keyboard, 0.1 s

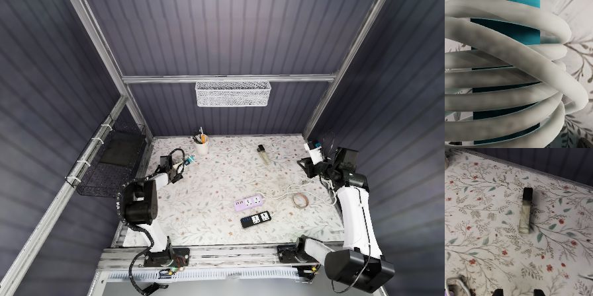R 359 624 421, -35 58 73, 90 0 43, 22. L -297 874 529, -5 78 63, 53 56 -64, 80. Camera 912, 0 78 63, 100 1 0

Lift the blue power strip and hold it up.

L> x40
